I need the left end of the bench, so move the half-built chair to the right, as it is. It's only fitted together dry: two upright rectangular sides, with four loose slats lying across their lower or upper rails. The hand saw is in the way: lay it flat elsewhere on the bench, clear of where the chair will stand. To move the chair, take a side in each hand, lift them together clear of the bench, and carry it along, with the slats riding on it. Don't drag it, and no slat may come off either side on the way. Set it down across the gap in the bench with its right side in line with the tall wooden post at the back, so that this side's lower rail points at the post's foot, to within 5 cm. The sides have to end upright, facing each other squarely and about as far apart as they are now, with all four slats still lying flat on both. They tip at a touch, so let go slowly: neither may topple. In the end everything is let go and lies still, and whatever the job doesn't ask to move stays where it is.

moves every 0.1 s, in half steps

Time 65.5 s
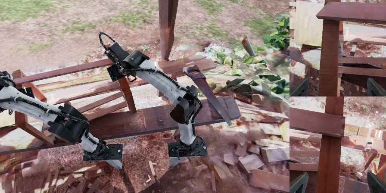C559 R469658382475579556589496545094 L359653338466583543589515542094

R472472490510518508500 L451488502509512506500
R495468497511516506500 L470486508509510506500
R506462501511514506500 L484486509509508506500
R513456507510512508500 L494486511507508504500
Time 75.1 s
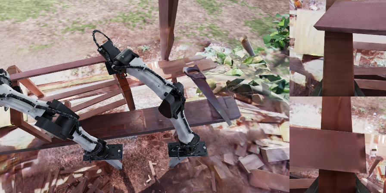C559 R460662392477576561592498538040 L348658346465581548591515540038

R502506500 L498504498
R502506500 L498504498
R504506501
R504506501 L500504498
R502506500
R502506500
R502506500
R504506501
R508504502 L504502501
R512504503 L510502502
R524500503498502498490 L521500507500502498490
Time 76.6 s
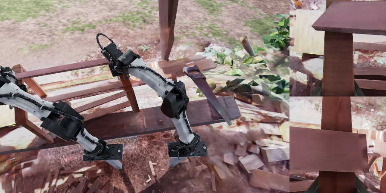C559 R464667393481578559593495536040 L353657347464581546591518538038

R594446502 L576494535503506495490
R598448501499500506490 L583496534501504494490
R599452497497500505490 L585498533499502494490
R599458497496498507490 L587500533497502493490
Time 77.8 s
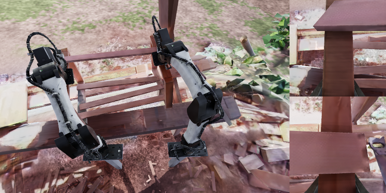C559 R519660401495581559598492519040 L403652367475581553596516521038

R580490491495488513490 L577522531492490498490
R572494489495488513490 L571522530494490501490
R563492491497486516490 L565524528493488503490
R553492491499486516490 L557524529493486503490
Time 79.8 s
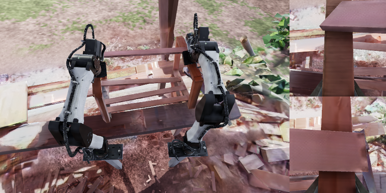C559 R557662403497583556599494515040 L436657379478583551597515517038

R476488499503492513490 L490496500501496504490
R481494502502494511490 L494496499
R485498503500496508490
R489498502501496506490
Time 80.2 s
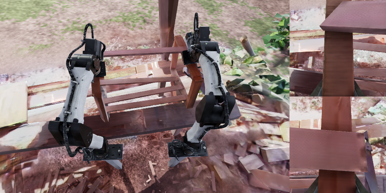C559 R555661402493582557598497517040 L435656379474582551596518520038

R491498502 L502504498
R493498503 L504504499
R493500503 L504504499
R493498503 L505504497
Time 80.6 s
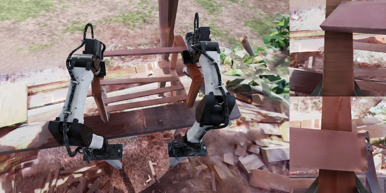C559 R555661402491582557598498518040 L434656379474582551596518520038

R495500503 L504504499
R496500501 L506504499
R498500502 L506504499
L506504499
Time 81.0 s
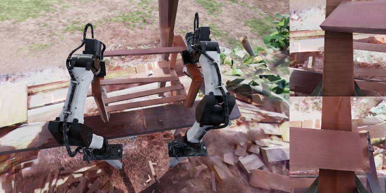C559 R554661402490582557598499518040 L435656379475582551596517520038

L504504499
L502504498
hold
hold
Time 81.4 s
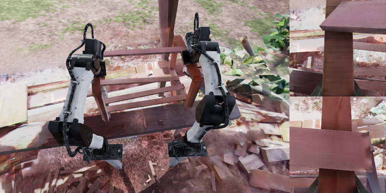C559 R554661402490582557598499518040 L435656379476582551597517519038

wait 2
R502504502 L500506498
R502508502502502498490 L500510500
R499518504 L498520500
R502530502 L498530502498498498490
R504538499502502500490 L498536502
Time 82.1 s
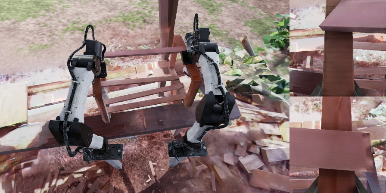C559 R554663404490581558598499519040 L436659379476584550597516519038

R503538495 L500534502
R501532494 L497528503
R501522496 L497520505508498500490
R500514498 L497510503511498498490
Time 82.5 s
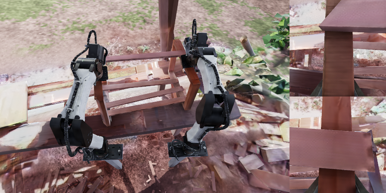C559 R554669403490581557598499519040 L436666379477585547597517518038

R502512498 L497504503511498498490
R500514498 L498504502508498500490
R501516494 L496506499506498499490
R500514492 L497506497
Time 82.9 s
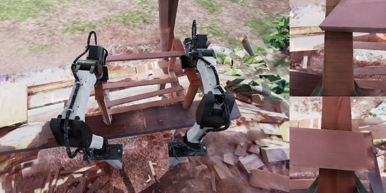C559 R554670404490580559598498519040 L436667380477584549597516518038

R500516492 L497508495
R500514492 L497506495
R502514492 L497506495
R502514492 L497506495
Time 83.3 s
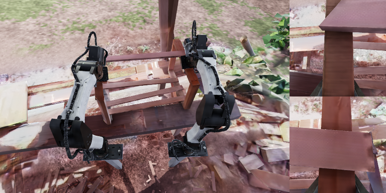C559 R554670404490580559598498519040 L436667380477583550597516519038

R502514492 L497504495
R500514492 L497504495
R500514492 L497504493
R499514494 L497504495
R501514496 L497502495
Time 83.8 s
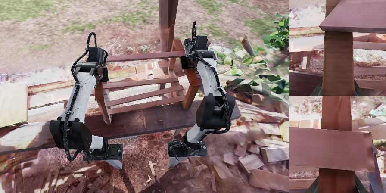C559 R554669403490579560598498519040 L436667380477583551597516519038

R500514498 L497502497
R500514498 L498504500
R500514498 L498504500
R503514497
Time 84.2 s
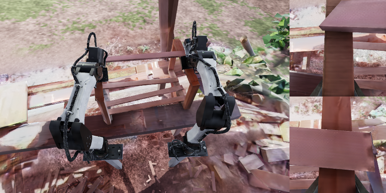C559 R554670403490579561598498519040 L436667380477583551597515519038

R503514497
R503512497
R501512494494500499490 L498504498
R501512494494500499490 L498502498
R501512494494500499490 L498502498
R501512494494502499490
R501512494 L498502498
R503510495
R503510495
R503510495
R503510495
R505510495
R503510495494502499506 L498502498498500500506
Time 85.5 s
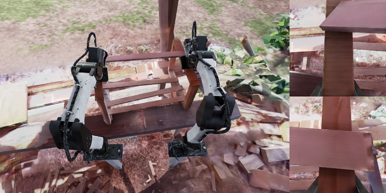C559 R554670404490579561598498519040 L436667380477582552597515519038

R503510495
R503508495496502499509 L500502498498500500509
R503508495
R503508495496500499514 L501502496498500500514
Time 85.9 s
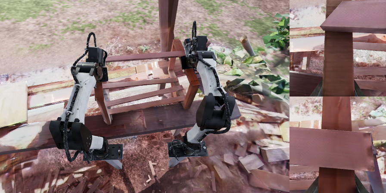C559 R554670404490579561598498518043 L435667380477582552597515520040

R501508494
R501508494 L502506492
R499508494494498499492 L501518486487504503492
R499508494 L501522486485504503500
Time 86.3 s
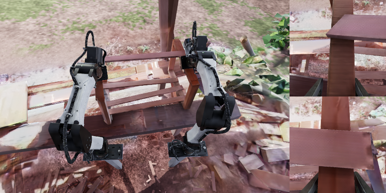C559 R554670404490578561598499518051 L435664381477580556597513522048

R499506494496498499504 L501522486485504503504
R499506494496498499520 L501520486485504503520
R499506494496498499516 L501520486487504503517
R501498488496498499516 L505506487491502502518
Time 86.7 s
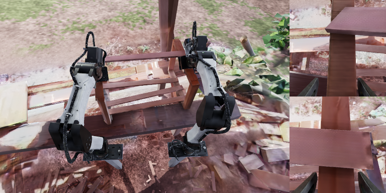C559 R554670404490579561598499518065 L435665380477581553597514521063

R502490482496498499511 L507494485493502503512
R503478476496498499516 L508480483498502502517
R504464472500498498510 L510472482500502502511
R506446464506498499510 L514460472503502503512
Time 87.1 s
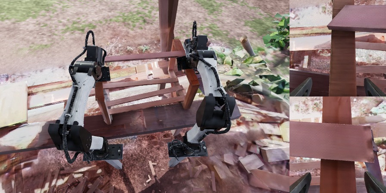C559 R554669401490580559598499518085 L436663378477583551597515520085

R508432455511498498506 L518446465507502504506
R511418447516498501506 L518430455514500503506
R510412445518498502500 L517416448518498502500
R507424450516496503500 L513422450518498502500
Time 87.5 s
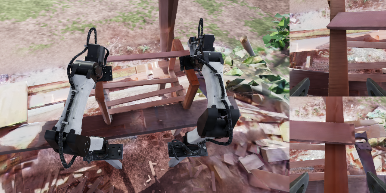C559 R556659395491577564599498516092 L439655374477580555597516517092

R501438457512496503500 L509436457514496501500
R496464472505494503500 L502464470508494500500
R494482482502494502500 L498484479504494501500
R494492490502494502500 L497492487504494499500
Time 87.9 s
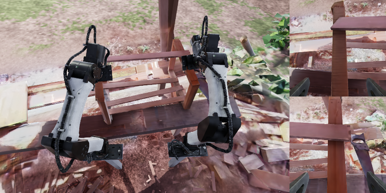C559 R557652391491574567599498516092 L440648369476578558597516518092

R495492493 L498492489504496499500
R495490495503496503500 L500492492506498499500
R497490495 L501490494506498499500
R497490495 L501492494506498499500
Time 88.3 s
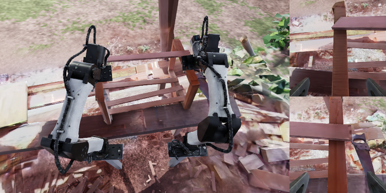C559 R556652391490574567599498517092 L440647369475577559597516519092

R497492495 L500496498
R497496497
L500504502
L502506502
